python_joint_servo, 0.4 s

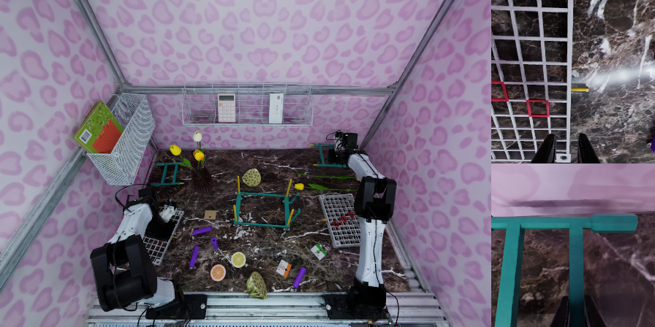R joints -8 145 124 -26 -4 -3, 642 -382 58, 66 -3 -75, -5 -100 0, 12. L joints 20 85 53 -57 0 34, 226 384 61, -1 0 -100, -24 -97 0, 20. Camera -81 59 886, 63 1 -77, 0 -100 -1
right.servo_j([-0.138, 2.538, 2.158, -0.455, -0.066, -0.059])
right.gripper.move(0.012)
left.servo_j([0.345, 1.491, 0.920, -0.988, -0.004, 0.587])
left.gripper.move(0.020)

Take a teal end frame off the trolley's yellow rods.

right.servo_j([-0.125, 2.567, 2.136, -0.452, -0.061, -0.061])
right.gripper.move(0.000)
